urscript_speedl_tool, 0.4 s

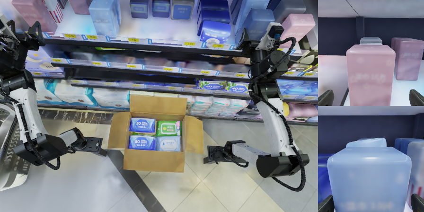R 383 482 516, 8 -15 99, 100 0 -8, 93. L -491 468 528, 7 -18 98, 100 -1 -7, 93. Camera 966, 1 92 39, 100 -2 0

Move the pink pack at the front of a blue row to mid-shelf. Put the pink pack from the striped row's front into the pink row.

speedl(in_tool([0.028, 0.069, -0.087, 0.02, -0.01, 0.00]), a=5) # right
rq_move(1) # right
speedl(in_tool([0.000, 0.000, 0.000, 0.00, 0.00, 0.00]), a=5) # left
rq_move(1) # left
